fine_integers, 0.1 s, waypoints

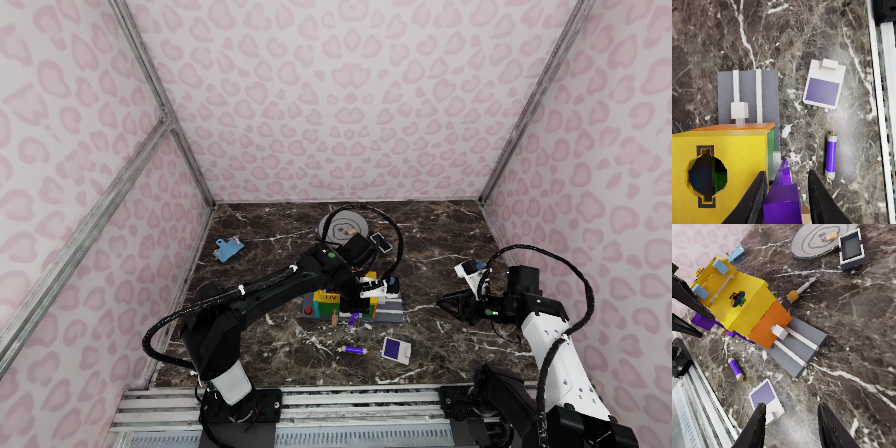R 206 -226 162, 43 72 -55, 57 -69 -45, 34. L 202 -17 153, -3 -44 -90, -100 7 0, 32. Camera -140 64 874, 66 -1 -75, -2 -100 0
20560,-22552,16181,-22278,-5135,-8650,3351,20207,-1708,15312,18984,-20282,4437,3163

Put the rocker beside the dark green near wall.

20504,-22454,16125,-22234,-5106,-8518,3372,20612,-743,15373,18985,-20436,4267,3156
